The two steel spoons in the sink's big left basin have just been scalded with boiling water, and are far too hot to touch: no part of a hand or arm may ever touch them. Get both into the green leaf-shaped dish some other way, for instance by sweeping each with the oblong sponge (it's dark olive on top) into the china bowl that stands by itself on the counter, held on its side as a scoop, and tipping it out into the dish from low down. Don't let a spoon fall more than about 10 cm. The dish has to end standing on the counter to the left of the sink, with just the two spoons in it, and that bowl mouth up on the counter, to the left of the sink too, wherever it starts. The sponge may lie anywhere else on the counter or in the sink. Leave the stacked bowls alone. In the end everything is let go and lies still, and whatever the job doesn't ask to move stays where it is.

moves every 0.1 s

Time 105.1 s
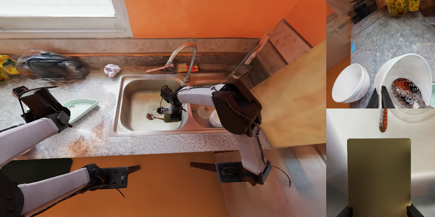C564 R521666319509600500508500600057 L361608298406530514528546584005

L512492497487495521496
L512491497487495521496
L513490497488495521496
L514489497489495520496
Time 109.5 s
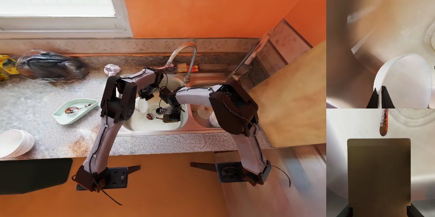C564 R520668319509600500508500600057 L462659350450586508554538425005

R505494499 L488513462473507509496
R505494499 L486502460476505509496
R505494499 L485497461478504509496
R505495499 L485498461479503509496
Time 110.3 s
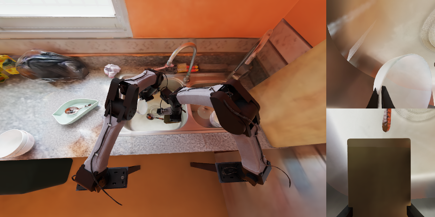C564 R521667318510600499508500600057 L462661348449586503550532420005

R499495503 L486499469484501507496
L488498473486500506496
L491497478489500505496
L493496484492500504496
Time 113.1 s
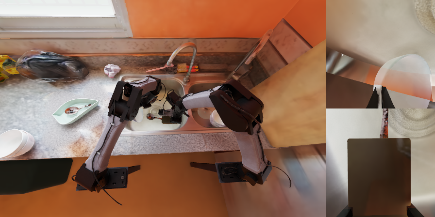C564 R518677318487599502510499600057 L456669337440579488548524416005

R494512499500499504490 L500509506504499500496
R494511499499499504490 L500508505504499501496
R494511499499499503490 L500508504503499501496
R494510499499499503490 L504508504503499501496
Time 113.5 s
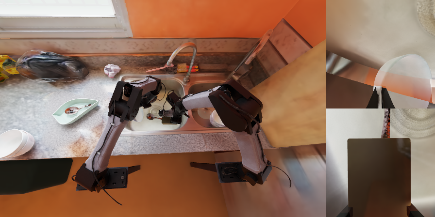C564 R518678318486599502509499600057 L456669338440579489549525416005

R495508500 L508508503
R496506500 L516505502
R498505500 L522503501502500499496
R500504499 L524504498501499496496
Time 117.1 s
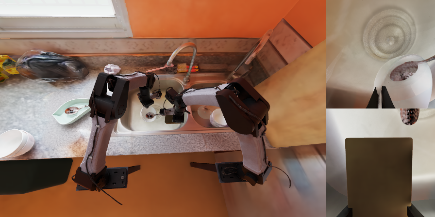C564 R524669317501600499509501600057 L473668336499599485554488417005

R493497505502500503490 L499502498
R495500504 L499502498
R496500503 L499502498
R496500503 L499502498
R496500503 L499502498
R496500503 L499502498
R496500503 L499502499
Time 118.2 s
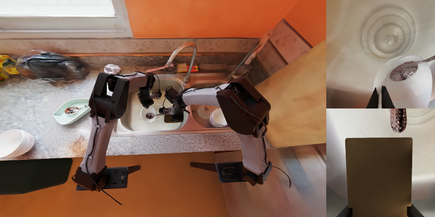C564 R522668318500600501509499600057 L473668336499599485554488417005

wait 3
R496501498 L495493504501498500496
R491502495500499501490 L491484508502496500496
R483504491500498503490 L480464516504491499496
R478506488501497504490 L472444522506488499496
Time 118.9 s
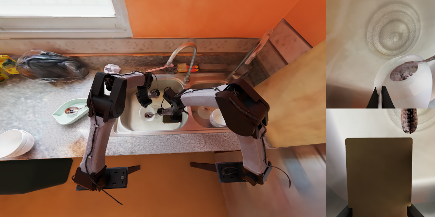C564 R519668317498600502507498600057 L469666338499599485557488419005

R477507490501497505490 L466425522507486499496
R478508493500498506490 L464414521509485499496
R483508496500499506490 L463417510507486500496
R487508500499500506490 L463426499504487501496
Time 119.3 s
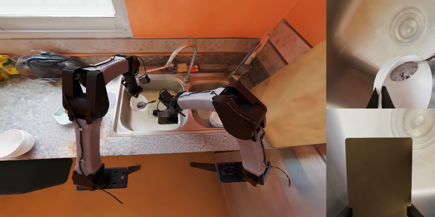C564 R512668315492600504504496600057 L457644345503600494568494427005

R490509501499500505490 L463439491501489502496
R492510501499500505490 L464448487500491503496
R495511501498500505490 L463453486501492503496
R497513500498500505490 L462454486502494503496
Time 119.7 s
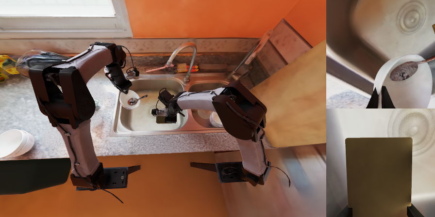C564 R509667316487599506504495600057 L445630342503600495575494434005

R499514499497501504490 L457456484502495504496
R501516498497501504490 L454459481501496504496
R503519497497501504490 L446464477500497504496
R505521497496502504490 L441467473500497504496
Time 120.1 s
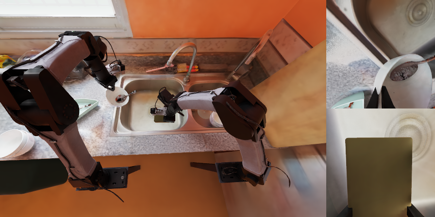C564 R505667318481598507504494600057 L430619338503600498580496440005

R508523496496502504490 L437471471500498505496
R509524496495503504490 L437473471500498505496
R509525495495503503490 L441478473500500505496
R508524495496503503490 L446483475500500504496
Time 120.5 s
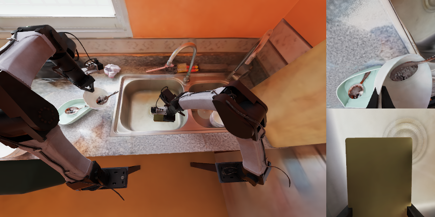C564 R504667319475597508506493600057 L409612331501600499584499446005

R509525494496502503490 L449486477500501504496
R510526493495502503490 L451488478500501504496
R509526494495502503490 L449488478501501505496
R509526495495503503490 L447487478502500505496
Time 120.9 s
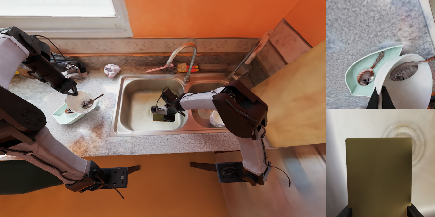C564 R504668320471595509508493599057 L392611324501600499586499449005

R509529494495503503490 L441486478503500506496
R510532492495502503490 L436485479504500507496
R511535493494502503490 L432484481505500508496
R511537493494502503490 L430487482504499508496
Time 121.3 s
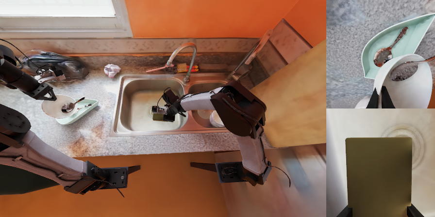C564 R503670321466594509510494599057 L372607315497600504589505454005

R512538495494502503490 L433494484503500507496
R513539494494502503490 L437503486501500505496
R513537493495502503490 L452509489499501503496
R512534492495501502490 L463509493499502502496
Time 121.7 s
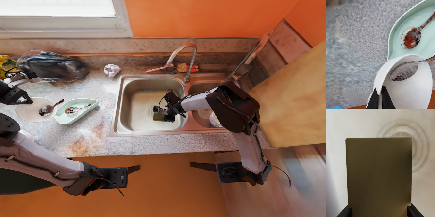C564 R504676322463592509512495599057 L353605310491599508590511458005

R511529491495501501490 L480506498498503502496
R510525491495501500490 L490504502498503501496
R511522490495501500490 L495505504
R512522490495501499490 L495506504
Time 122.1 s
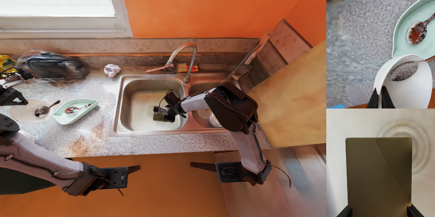C564 R503677323461592509512495599057 L350605309491599509589512457005

R512522490495500499490 L495507504
R513523489495500499490 L495507504
R513520490495500498490 L496506503
R508513492497500499490 L497503501
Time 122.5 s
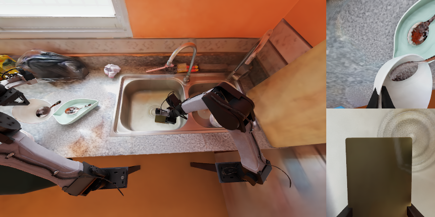C564 R506682320462592505513499599057 L349607310492599507589510456005

R502504497 L498500500
L498499500
R498498501
R499498501
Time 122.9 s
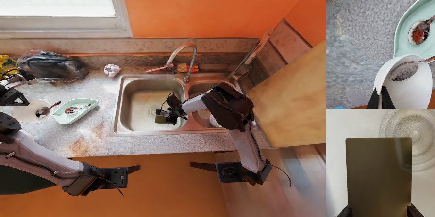C564 R507683320462592505513500599057 L349607309491599507589511456005

hold
hold
R499499500500500500536 L501500501500500504496
R499499500500500500536 L503501502500500508496
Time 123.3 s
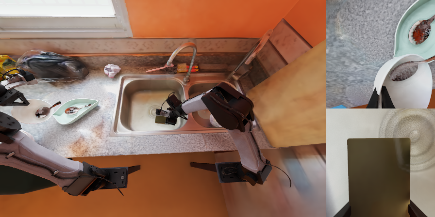C564 R507683320462592505513500599076 L349608309491599505589510456005

R500499500500500500529 L507503502499500516496
L511495505500500524496
L508481508503499531496
L501474511506498534496
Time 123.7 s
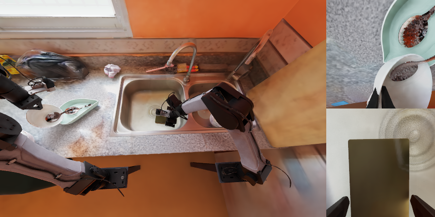C564 R507683320462592505513500599091 L357614308478598498584518449005

R500494500 L496475510506496534496
R500489500 L494479507505495532496
R500477500 L496480505505494530496
R500464500 L497478505505495530496
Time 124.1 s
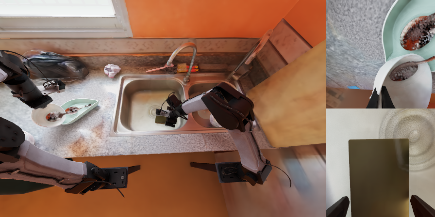C564 R507682320462592505513500599091 L361614310457590496577535446005

R501449501 L498474505506495530496
R503439502 L499472505506495531496
R509437499 L500472504507495530496
R515439495498500498500 L500472503507495530496
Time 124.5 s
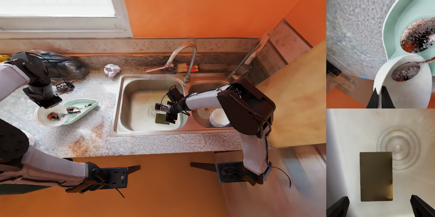C564 R506665322459591508513497599091 L365613311439579496566548443005

R520443490497500497500 L497472501507494526496
R521445487496499496500 L495472501508494523496
R523444483496498496500 L491473499509494518496
R524443482496498497500 L490475496508495515496
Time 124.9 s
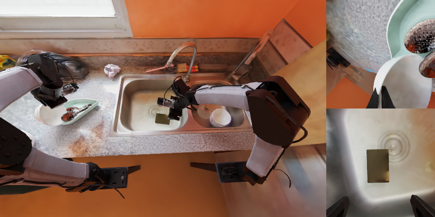C564 R510648320460591507513498599091 L366611312429570496560556443005

R526441480497499497500 L486476492508495512496
R527440479497499497500 L482476489508495510496
R528441476498499498500 L478471487508496505496
R529442475498499498500 L474465485508496500496
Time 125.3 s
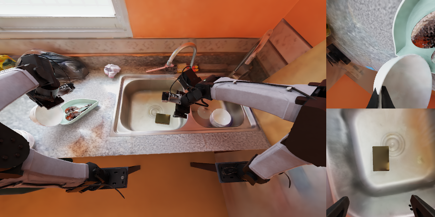C564 R516630317460591508514498599091 L363609309428569495560558446005

R527448476498499498500 L482462487510496492496
R525454477497499498500 L493461491512497485496
R519468482497498498500 L513475489513496478496
R513477488498498498500 L528491484513495473496
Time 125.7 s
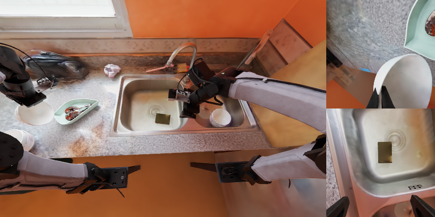C564 R522620312461592506513500599091 L358602307440580499571553454005

R507482494 L537503480513493470496
R504484497 L540505479515491469496
R502483499 L538501482516490471496
R502483501 L536499486517489472496
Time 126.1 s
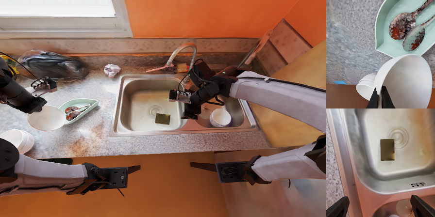C564 R523619310463593504513501599091 L367606301467594502587532463005

R501483501 L536501488516490473496
R501485501503500501500 L536504489515490473496
R501490500 L536506490514491474496
R501497500 L536508490513491473496
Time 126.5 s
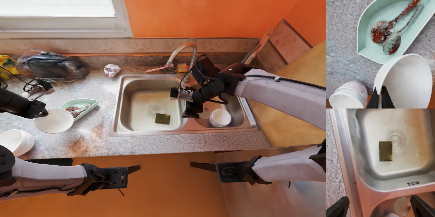C564 R523615310461592506512499599091 L374609297490599510596513474005

L536509492514491473496
R500502501 L537509492514491472496
L539510493515491470496
L540510494515490468496
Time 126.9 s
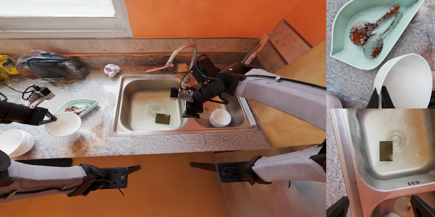C564 R523615310461592506512499599091 L381615293512597519598491483005

R500502501 L541512495516490466496
R500502501 L543513495517491465496
L541517497516492467496
L537520499514494470496
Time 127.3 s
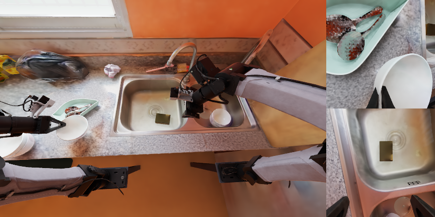C564 R523615310461592506512499599091 L389621289535588531594466490005

L529520504512496477496
L520519507510497484496
L513513508509497490496
L511508507508497493496
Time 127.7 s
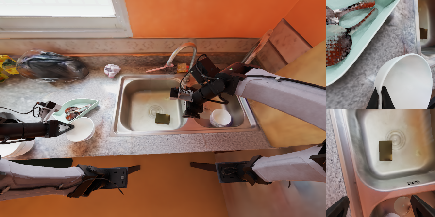C564 R524615310462592506512499599091 L392628289544583535589457489005

L510503506507497493496
L510502504506497494496
L509502504505498494496
L509502503505498494496
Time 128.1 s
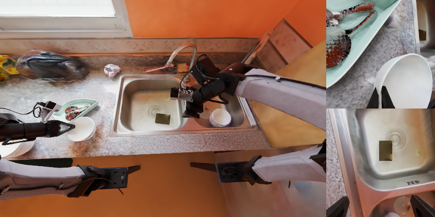C564 R524615310462592506512499599091 L393628289545582536589456489005

L509501503505498494496
L509502503505498494496
L508501503504498495496
L506501502502499496496
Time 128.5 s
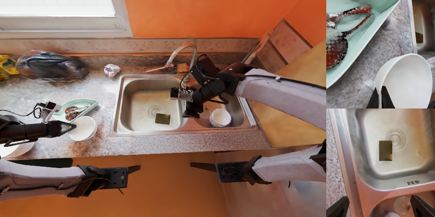C564 R524615310462592506512499599091 L394628290547579540588453489005

L504501501
L502501500
L502501500
L502501499
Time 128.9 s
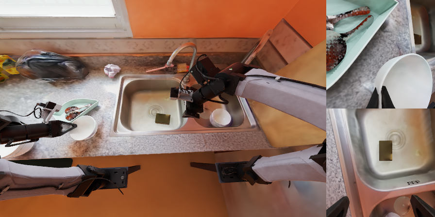C564 R524615310462592506512499599091 L395628291548578541587452489005

hold
hold
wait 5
L501500499499500500534
L501500499499500500534
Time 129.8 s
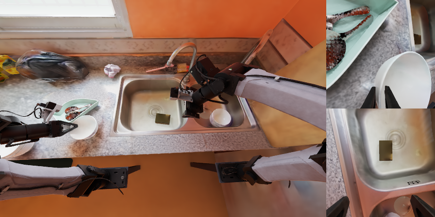C564 R524615310462592506512499599091 L395629290548577541587452489026

L500500499500500500523
L498499500
L498498500
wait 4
L497496499
L496493497
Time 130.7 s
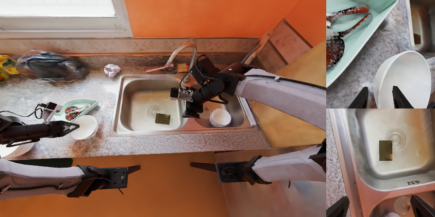C564 R524615310462592506512499599091 L395629290549577541587451489038

L489482492
L483470487
L479457483
L483451480
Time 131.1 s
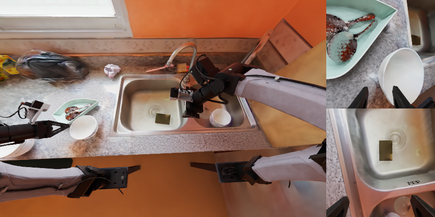C564 R524615310462592506512499599091 L388620288546578543588454489038

L491456482498502498500
L498464484497502497500
L505479487496502496500
L506489490497502496500
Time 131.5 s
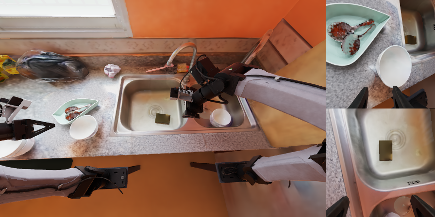C564 R524615310462592506512499599091 L385610285546578543588454489038

L505496493497501497500
L502497494
L500498496
L499498496
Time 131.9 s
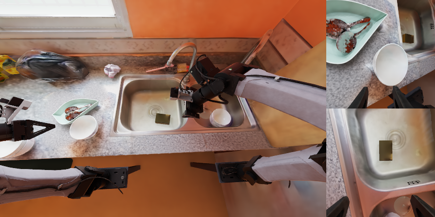C564 R524615310462592506512499599091 L387609284548577541587452489038

L499498497
L499499498
hold
hold
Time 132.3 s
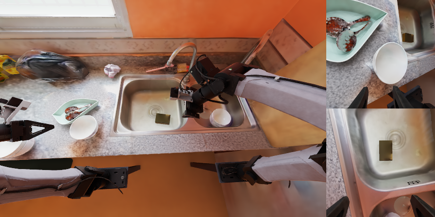C564 R524615310462592506513499599091 L386609283548578541587452489038

hold
hold
hold
hold
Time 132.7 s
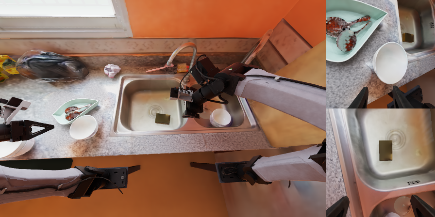C564 R524615310462592506513499599091 L386609283548578541587452489038

hold
hold
hold
hold
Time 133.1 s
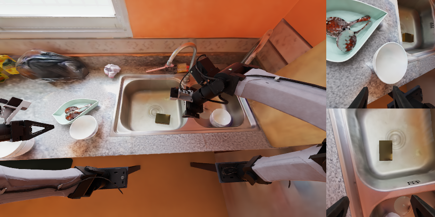C564 R524615310462592506513499599091 L386609283548578541587452489038

hold
hold
hold
hold
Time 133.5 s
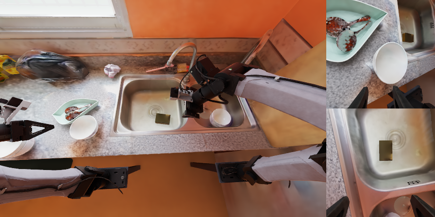C564 R524615310462592506513499599091 L386609283548578541587452489038

done
